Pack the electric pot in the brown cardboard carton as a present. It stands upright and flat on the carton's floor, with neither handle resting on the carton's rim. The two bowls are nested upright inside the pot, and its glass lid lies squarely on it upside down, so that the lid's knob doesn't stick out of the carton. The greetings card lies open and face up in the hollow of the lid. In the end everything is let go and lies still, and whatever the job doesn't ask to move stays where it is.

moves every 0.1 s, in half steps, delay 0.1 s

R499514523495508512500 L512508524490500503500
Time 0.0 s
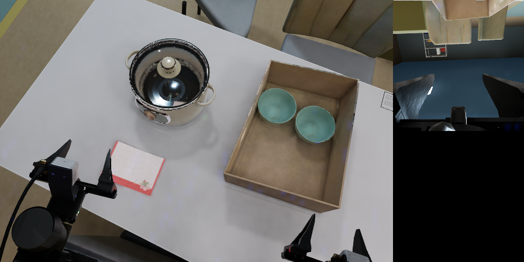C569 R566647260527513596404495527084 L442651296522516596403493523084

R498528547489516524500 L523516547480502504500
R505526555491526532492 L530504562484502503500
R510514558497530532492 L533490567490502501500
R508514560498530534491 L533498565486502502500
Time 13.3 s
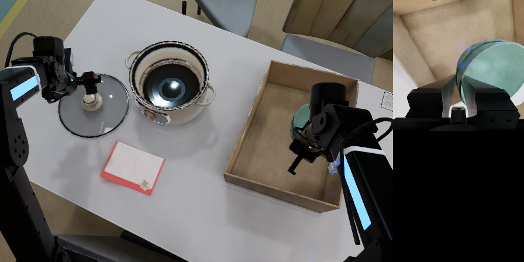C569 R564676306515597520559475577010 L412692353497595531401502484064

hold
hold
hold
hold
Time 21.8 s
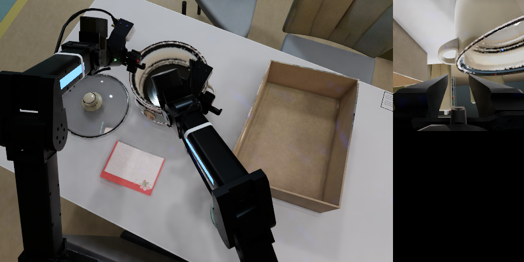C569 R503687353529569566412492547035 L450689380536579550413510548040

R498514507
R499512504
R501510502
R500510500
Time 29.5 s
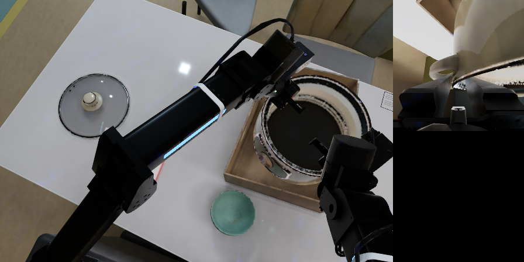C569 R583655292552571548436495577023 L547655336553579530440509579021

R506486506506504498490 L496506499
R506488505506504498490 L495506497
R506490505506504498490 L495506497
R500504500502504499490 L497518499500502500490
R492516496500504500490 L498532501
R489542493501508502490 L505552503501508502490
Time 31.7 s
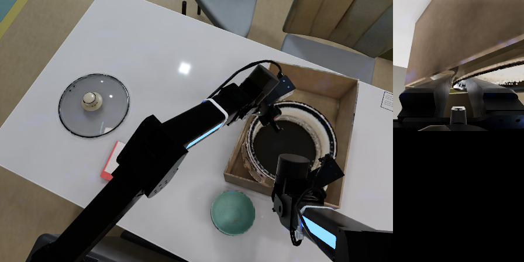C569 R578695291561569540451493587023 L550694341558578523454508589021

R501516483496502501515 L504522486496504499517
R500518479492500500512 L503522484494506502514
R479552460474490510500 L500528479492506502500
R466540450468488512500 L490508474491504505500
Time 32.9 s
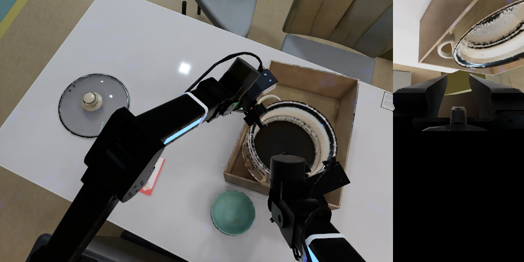C569 R569677286557570542456483588036 L536685339555580524449510586039

R422558417471490541500 L428500510495480504500
R424562417471492541500 L427502508495480504505
R426562416470492539500 L427504508495480504500
R428564416470492539500 L425502509495480504505
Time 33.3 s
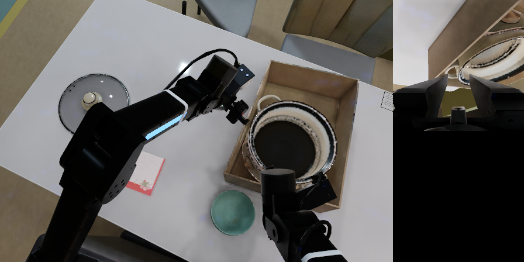C569 R557683278539583540458477588036 L521685341549582529437511577047

R428564416472492538500 L427502508495482504500
R428564416473492540500 L427502508493482504500
R428562416473492540500 L426502506493480504500
R428560418475492539500 L424504505493480504506
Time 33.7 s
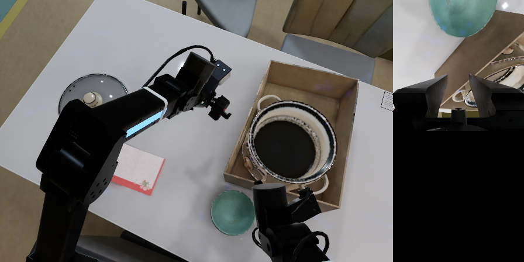C569 R547690270521591537462472588036 L507684343544584532428511569051

R428558416474490537500 L424504505493480504506
R430556415474492537500 L424504505493480504506
R431554413474492537500 L424504505493480504500
R449544424475492529500 L425504502493480504500
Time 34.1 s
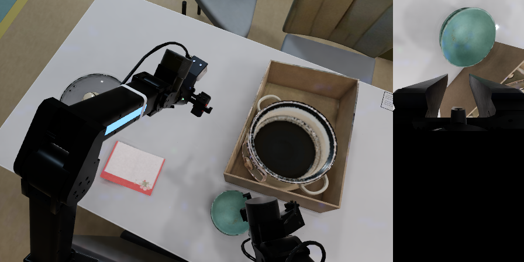C569 R536698263502594534467468589036 L493684345538586535420511559058

R466532437477492520500 L425504502493480504500
R480522448478492511500 L425504502493482504506
R485520446480492508500 L423506503493482504506
R489520445479492507500 L423506503491480505506
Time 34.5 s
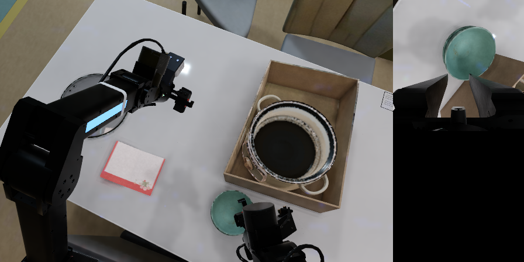C569 R532700261494594534469466589036 L480684347532587537413511549063

R489520445477492507500 L425504500491480505500
R488520447476492505500 L427506500491480505500
R488522447476492505500 L425510500493482504500
R493516458482494503500 L427514500493482504505
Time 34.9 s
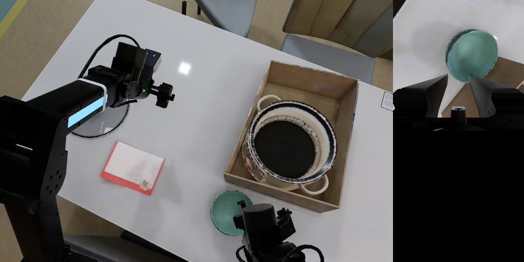C569 R531701259493595532468467589036 L468683349526589538408510538067

R496508474490496503500 L427516500491480505505
R498504486494498502500 L431522500491480505500
R500502492 L431530500491480505500
R501502496 L431536500491482505500
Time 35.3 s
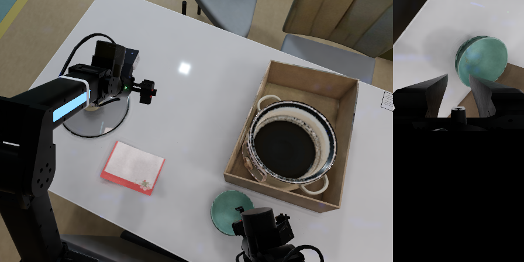C569 R530702255490596525467473591036 L453686350518591538404509525072

L433538500493482504500
L434540502493480504500
L434540502493480504500
L433542500490480503500
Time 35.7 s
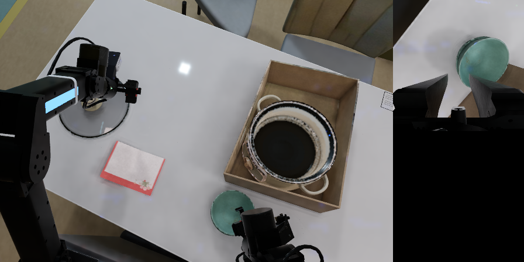C569 R530702254490596524467474591036 L440692352511592537401507513072

L434538504492480502500
L434538504493480504500
L434538504493480504500
L440536502493482504500
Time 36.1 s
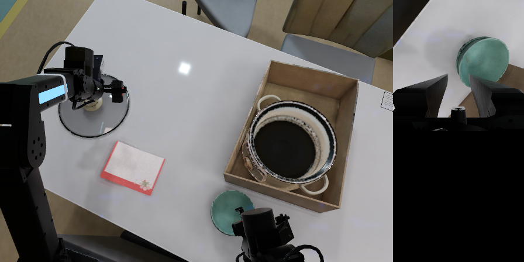C569 R530702254490597524467474591036 L428698353505594535400505501072

L448532500494484502500
L460526498494488502500
L476518497496492501500
L482516495496494501500
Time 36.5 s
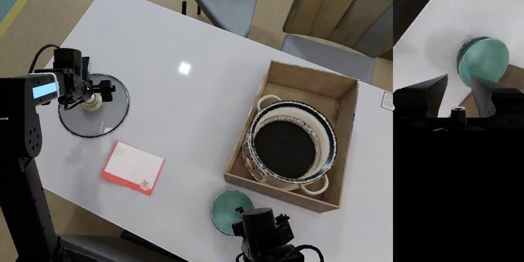C569 R530702254490597524467474591036 L419702355501594533400504492072

L482518495496494501500
L480518496494492502500
L482516495494492502500
L486514494494494500500
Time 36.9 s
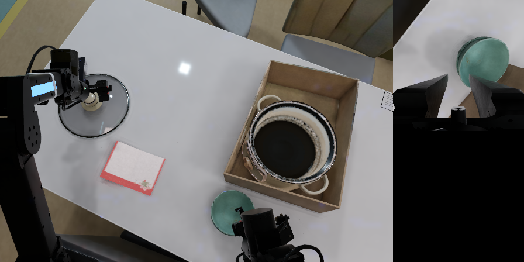C569 R530702254490597524467474591036 L416704355499594533401503489072

L485516492494494500500
L484516490494494500500
L486516490494494500500
L491514490
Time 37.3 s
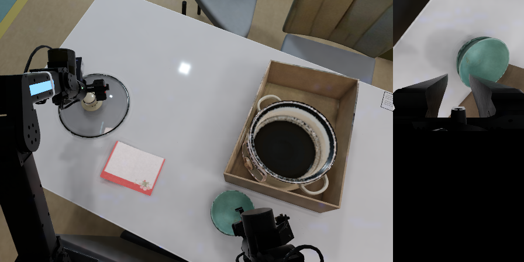C569 R530702254490597524467474591036 L413705356498595532401502486072

L497510490
L500510492
L501508491
L501508489
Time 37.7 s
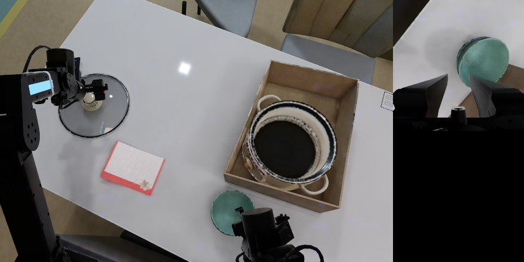C569 R530702254490597524467474591036 L412706356497595532401502485072

L501510489
L501508491
L500506494
hold
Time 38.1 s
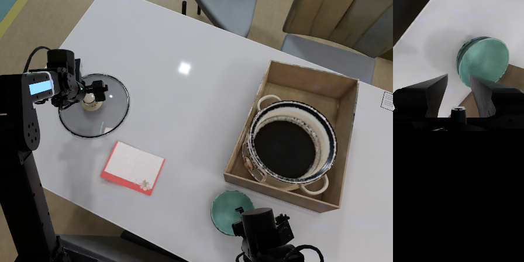C569 R530702254490597524467474591036 L412707355497595530401502484072

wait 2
R497518505 L500520506
R496538508 L500538513
R495548512 L497546518
R495546516 L497542524
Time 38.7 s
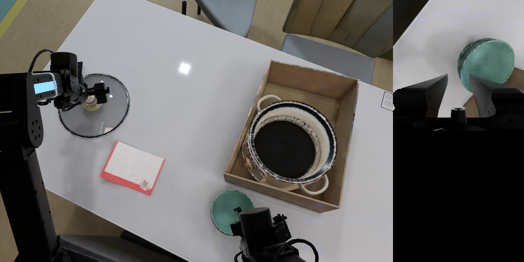C569 R530706254490597523467475591036 L412711355497596529401502484072

R493544519 L496530522
R493542519 L499522517
R496524514 L500508513504502501460
R499508509 L500500508504502501460
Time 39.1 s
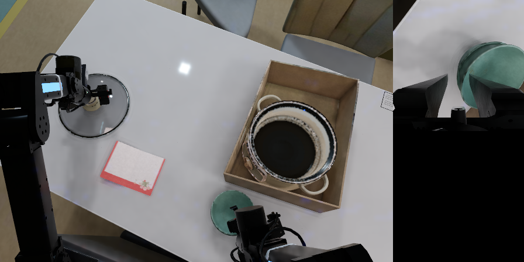C569 R529716256490597523467475591036 L412718358497596529401502484065

R501500504502500499463 L500496506503500501460
R502500499500500500463 L501498504502500499460
R502500499500500500478 L501498504502502499460
R500500500500500500491 L501498504502502499460
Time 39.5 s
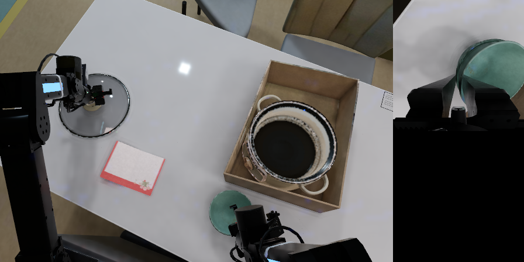C569 R529716257490596524467474591010 L411719358496596529401501484043

R500496500500500500491 L501480504
R500490500500500500491 L503462503
R499462496 L524430490504502492490
R496440495500504500491 L543398489508504487490
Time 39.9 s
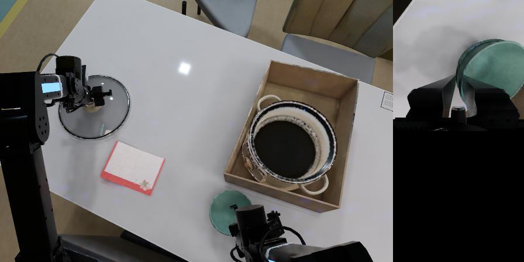C569 R529716257490597524467474591009 L412718357497596528401501484043

R493422485497508499491 L558384492515508481490
R493414477497512497491 L564386491516508478490
R492408473495512497491 L566404482514506477490
R492408473495514497491 L564416478513506475490
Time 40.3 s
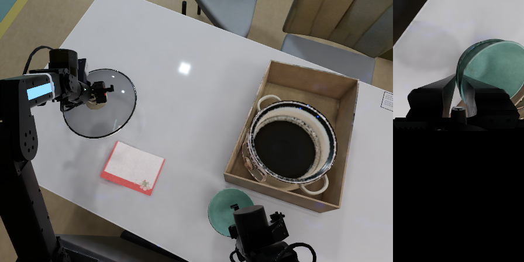C569 R527699256490596526469472591009 L422699351509595531402513488043

R494416475495514497491 L564432482515508474490
R497424478497514497491 L559442488517508474490
R502446485497510499491 L544454499515506481490
R508452498497512499491 L550454499516508478490
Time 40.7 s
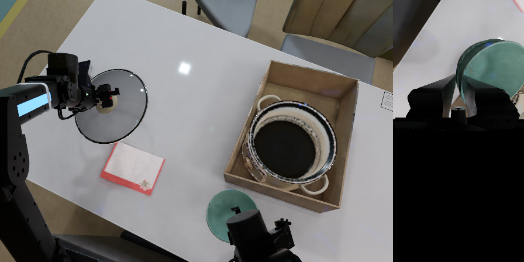C569 R524683252492596526475473593009 L432691344523591534404527492043

R511450509499512498491 L559450494519510473490
R521454527501514497491 L571446486520512469490
R531468539501514497491 L576442487521512466490
R541484550499514498491 L574442490521512466490
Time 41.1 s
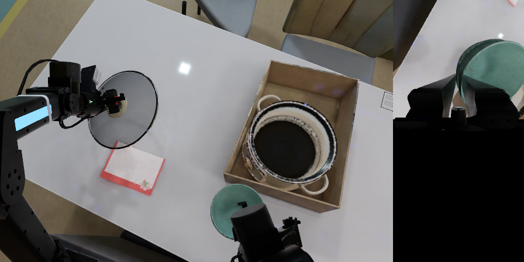C569 R527675254494596526482474595009 L441686338536586537408540497043

R543492558501512497491 L574442490523512466490
R542496562502510499491 L574440488523512466490
R541494565503510501491 L575438485522512464490
R540494567504510501491 L576436487522514464490
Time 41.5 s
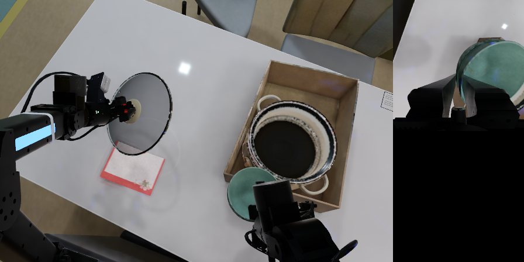C569 R535675264497597524491476597009 L452682332551576540416555503043

R539494565504510501491 L577436485522514464490
R541494565503510501491 L577434485522514464490
R542494567503510501491 L576434483522514464490
R541494565503510501491 L576432483524514463490
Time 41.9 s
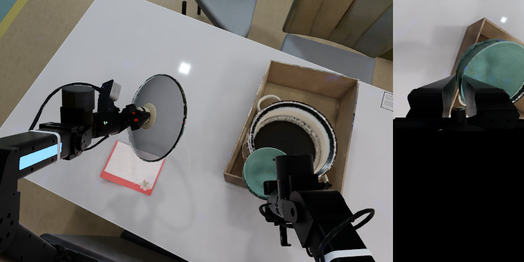C569 R543675276499597525499475597009 L463677326565563542428568510043

R540496563503512501491 L576430481524516463490
R542496562502512499491 L576428481524516463490
R542496560502512499491 L575426479524516463490
R526496538502506499491 L550438491521512475490
